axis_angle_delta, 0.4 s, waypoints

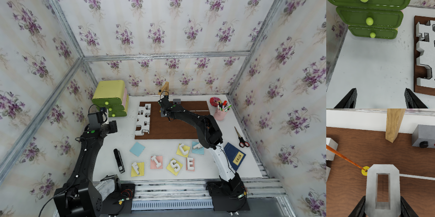R 508 9 76, 65 8 -76, 10 -99 -1, 42. L 323 361 186, 70 10 -71, 14 -99 0, 67. Camera -124 35 866, 64 0 -77, -2 -100 -2

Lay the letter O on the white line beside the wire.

right position: 2.1 -0.7 -2.2; rotation: -0.11 0.26 -0.96 5.3; gripper: 3.5
left position: 0.0 0.0 0.0; rotation: -0.20 0.98 0.01 0.1; gripper: 6.8
